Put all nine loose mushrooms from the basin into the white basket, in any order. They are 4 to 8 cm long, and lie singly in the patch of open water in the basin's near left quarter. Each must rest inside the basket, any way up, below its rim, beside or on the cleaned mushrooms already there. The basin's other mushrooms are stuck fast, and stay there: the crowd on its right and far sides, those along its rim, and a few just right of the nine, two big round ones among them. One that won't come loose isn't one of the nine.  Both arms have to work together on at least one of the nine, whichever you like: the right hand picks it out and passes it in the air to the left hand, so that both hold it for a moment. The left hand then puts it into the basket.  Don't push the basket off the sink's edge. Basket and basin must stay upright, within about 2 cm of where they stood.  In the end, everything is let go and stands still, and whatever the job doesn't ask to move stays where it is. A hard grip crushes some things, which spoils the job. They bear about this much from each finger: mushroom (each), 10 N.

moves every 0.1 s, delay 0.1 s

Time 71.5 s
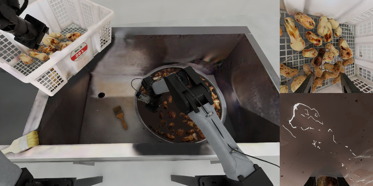C562 R523710333502600498553501584027 L402608370492583556550455574047

R501501499500501500495 L512461479
R501501499500501500509 L517461475502501500500
R501501499 L517469478
L521466477505503499500
R501501499 L524468471505504498500
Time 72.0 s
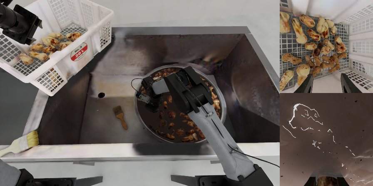C562 R523710333502600498553501585026 L405596365491581558550453573047

R501501499 L520477475503503498500
R501501499 L526475474505504498500
R501501499 L531477470505505497500
R501501499 L528483475504505497500
R498493505502501501500 L531481476507505497500
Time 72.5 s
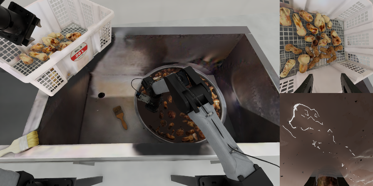C562 R523710333502600498553501585026 L411588357494578562552450569047

R494485512504500502500 L536485473508505496500
R494484512504500502500 L532492474505505497500
R494473511503501502500 L534493474506505497500
R495461510503501502500 L535496473507504497500
R495461510503501502500 L531500474504504497500
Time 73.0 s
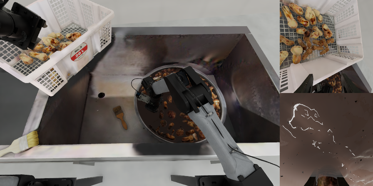C562 R523710333502600498553501585026 L422584350499572570554442561047

R492449512503503504500 L528500475504503497500
R491442510502506505500 L525501477505502498500
R492439506501508505500 L528504474505503498500
R489437507500514508500 L532505472507504498500
R488437505498519511500 L534507470508504498500
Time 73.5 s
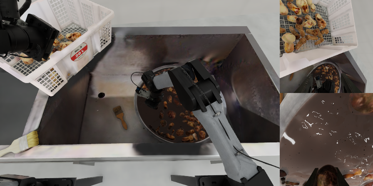C562 R522697334501600499556501583026 L434585344505566575555436553047

R489450503498517510500 L525507474505502498500
R489452502496519511500 L524510474504502498500
R490451501494522511500 L527512474506502498500
R493457501495519510500 L523511476505502499500
R490453505496521511500 L523513475505502499500
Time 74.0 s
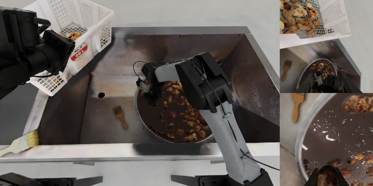C562 R518683333492599494571510570026 L446588336511558581556429543047

R489450503495522511500 L524514474507502498500
R491456502495519509500 L520513476505502499500
R489454504495520510500 L519516475504502499500
R488451504494522511500 L522517475506502499500
R489455506496519510500 L519516477504502499500
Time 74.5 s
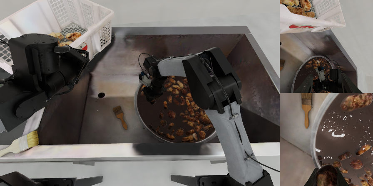C562 R515674331483598487584521550026 L458592329516548586556424532047

R487450510496520511500 L518519476504501500500
R485447509494522511500 L520519476507501499500
R486452510496518510500 L516519478504501500500
R483446514496520511500 L515523478503501501500
R482441514495521511500 L519525479505501500500
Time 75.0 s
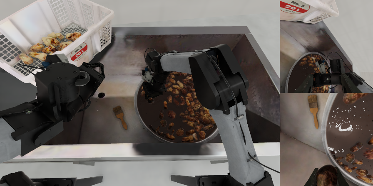C562 R513666330475595482590530531026 L467596323521540589555420523047

R485446514497518510500 L516526480
R483443514496519511500 L515532480501501503500
R482440512494521511500 L519528481504501501500
R485446511496518510500 L515527482502501502500
R483442512495519510500 L515532484500500504500
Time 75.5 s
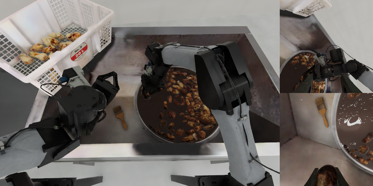C562 R508656331466591479593537508026 L478602318526530592553416513047

R481437511492521511500 L520529487503500502500
R483443511495517510500 L516526487502501503500
R483442511495517510500 L512527492500501504500
R484443508494516509500 L511520498502500503500
R484443508494516509500 L514522500501501503500
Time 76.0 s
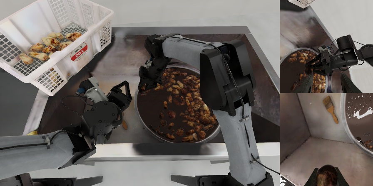C562 R503645332457587476590541486026 L487611316526526593553416508047

R486448508496513508500 L513515500501502503500
R487451507498511508500 L511505502
R488453506499509507500 L509502503
R489455505499507507500 L508502503
R490456506500506507500 L506502503
